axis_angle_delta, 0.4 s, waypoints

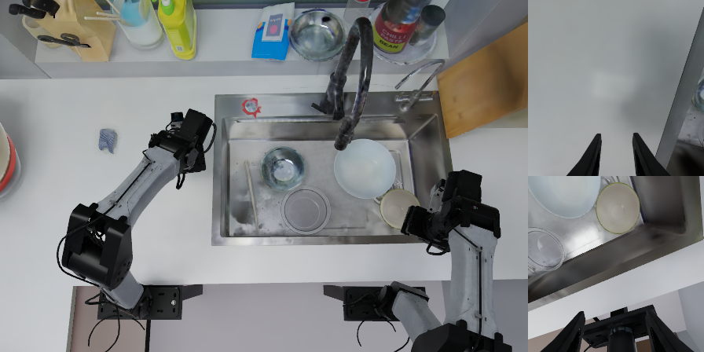R 171 -371 319, -1 0 -100, -40 -92 0, 65. L 354 211 275, 20 20 -96, 18 -97 -16, 35. Camera 72 0 1239, 25 0 -97, 1 -100 0

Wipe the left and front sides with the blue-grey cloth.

right position: 0.0 0.0 0.0; gripper: 6.6
left position: 3.4 15.2 1.1; rotation: -0.32 -0.70 -0.64 16.6; gripper: 5.7
